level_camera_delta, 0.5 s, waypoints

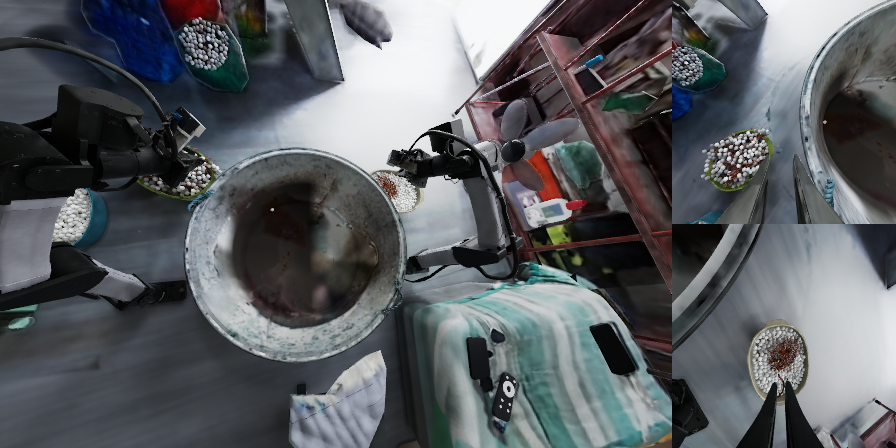R 329 549 342, -25 91 33, 21 -28 94, 6. L -252 466 275, 33 75 57, 74 17 -65, 22. Camera 850, 18 95 26, 98 -19 0

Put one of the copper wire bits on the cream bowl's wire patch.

R527587535475523487498 L559517482515546528501
